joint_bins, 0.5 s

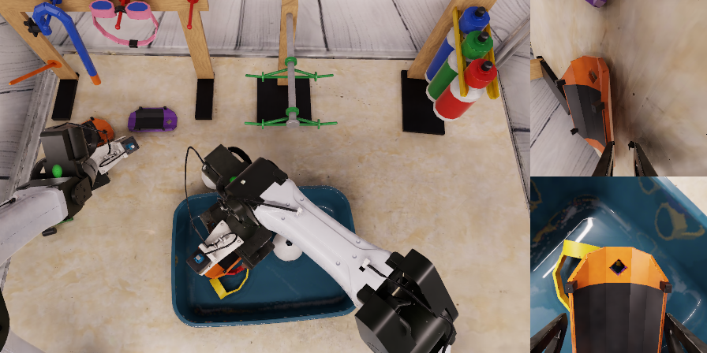R joints 47 131 108 -66 -25 -91, 259 68 55, -29 31 -90, 69 73 3, 91. L joints 6 112 58 3 -17 72, 454 400 22, 57 34 -74, -65 -36 -67, 20. Camera 154 -4 754, 34 1 -94, 2 -100 0

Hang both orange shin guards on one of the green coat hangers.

128 128 129 128 128 128 249 128 128 128 128 128 128 55
